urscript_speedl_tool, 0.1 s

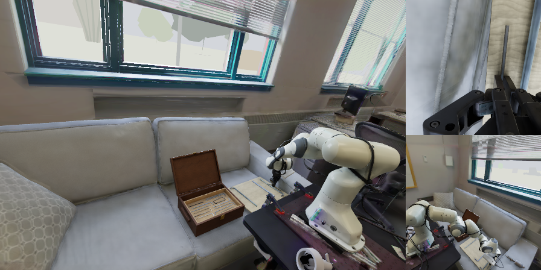R 744 972 1271, 11 99 -3, -80 7 -60, 4. Camera 991, 7 43 90, 99 -16 0

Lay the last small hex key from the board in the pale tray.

speedl(in_tool([0.003, 0.003, -0.109, 0.00, 0.00, 0.00]), a=5)
rq_move(255)
